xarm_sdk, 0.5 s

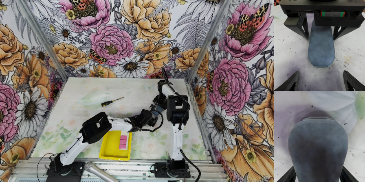R 435 -276 18, 0 0 -100, -64 -77 0, 72. L 356 -211 27, 65 -54 -53, -63 -77 2, 80. Camera -129 -93 895, 64 0 -77, 2 -100 1
right.set_servo_cartesian([434.7, -276.0, 17.8, -179.7, 0.1, -40.1])
right.set_gripper_position(655)
left.set_servo_cartesian([355.6, -210.6, 27.4, 178.1, -58.1, -37.7])
left.set_gripper_position(730)

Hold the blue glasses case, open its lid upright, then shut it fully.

right.set_servo_cartesian([441.7, -282.5, 27.5, -180.3, 0.1, -40.1])
right.set_gripper_position(663)
left.set_servo_cartesian([374.9, -235.1, 13.9, 177.8, -59.5, -38.4])
left.set_gripper_position(732)
